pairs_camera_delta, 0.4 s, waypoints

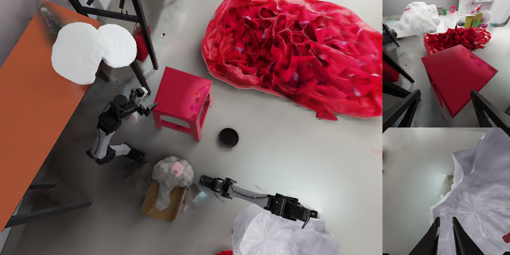R 523 410 1068, 66 31 69, -21 95 -23, 25. L -211 -151 1087, 71 -48 52, 64 75 -18, 92. Camera 1514, 0 -24 -97

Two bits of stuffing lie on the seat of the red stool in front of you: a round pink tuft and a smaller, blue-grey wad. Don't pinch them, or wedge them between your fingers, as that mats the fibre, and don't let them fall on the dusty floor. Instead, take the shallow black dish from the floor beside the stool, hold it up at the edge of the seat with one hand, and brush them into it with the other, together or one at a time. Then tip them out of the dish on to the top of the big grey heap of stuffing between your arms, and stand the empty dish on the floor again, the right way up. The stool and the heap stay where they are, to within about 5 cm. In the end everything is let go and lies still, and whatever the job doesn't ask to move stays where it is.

R: position x=+0 y=+1 z=+0 rotation rx=+0.2 ry=+0.1 rz=+0.0 grip=-8
